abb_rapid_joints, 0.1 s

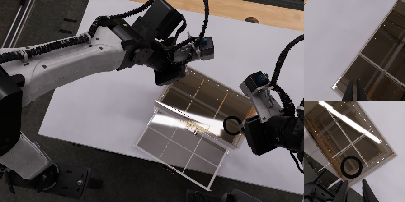R joints -14 60 50 -70 -21 -45, 192 -218 153, 27 30 -92, 56 -82 -10, 23. L joints -35 99 68 -27 21 31, 314 -61 119, 20 -58 -79, -95 -31 -1, 6. Camera 14 -40 709, 33 7 -94, 20 -98 0
T_ROB_R: MoveAbsJ [-14.4,59.5,50.3,-69.5,-20.7,-45.4], vmax, fine, tool0;
T_ROB_R: g_MoveTo 22.6;
T_ROB_L: MoveAbsJ [-35.0,99.3,67.9,-26.8,21.0,31.2], vmax, fine, tool0;
T_ROB_L: g_MoveTo 5.8;

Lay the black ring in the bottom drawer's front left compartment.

T_ROB_R: MoveAbsJ [-14.5,58.5,50.6,-64.6,-25.0,-50.6], vmax, fine, tool0;
T_ROB_R: g_MoveTo 21.8;
T_ROB_L: MoveAbsJ [-35.1,99.5,67.4,-28.5,20.5,31.0], vmax, fine, tool0;
T_ROB_L: g_MoveTo 6.2;
